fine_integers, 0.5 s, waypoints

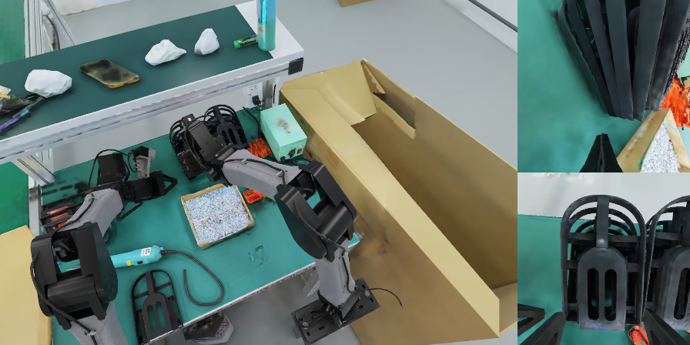R 504 -63 117, 72 7 -69, 11 -99 1, 75. L 495 37 41, 27 -74 -61, -40 -67 63, 0. Camera -15 -20 818, 48 -21 -85, -41 -91 -1
50425,-6331,11687,-28490,-1552,-12312,7473,49485,3735,4144,22619,-3352,5335,0

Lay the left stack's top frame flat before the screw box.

50853,-6134,11969,-28387,-1487,-12308,7382,50578,3623,4325,22746,-3388,5639,0
